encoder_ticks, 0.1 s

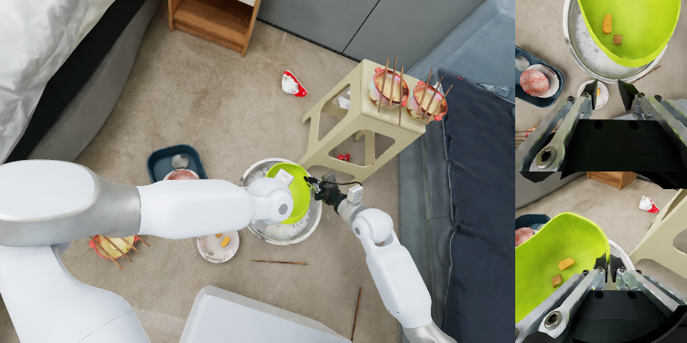R joints -31 70 -15 75 26 -36 -12, 627 23 227, 56 53 -64, 69 -73 0, 9. L joints -14 -35 72 -110 -127 36 -48, 433 160 264, 22 -15 -96, -29 -95 8, 38. Camera 194 302 1025, 43 -11 -90, 29 -92 26
1698,2846,1881,2902,2347,1644,1907,9,1887,1646,2871,800,603,2455,1502,38

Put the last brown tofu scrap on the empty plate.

1698,2846,1881,2902,2347,1644,1907,0,1849,1468,2849,971,376,2441,1342,37
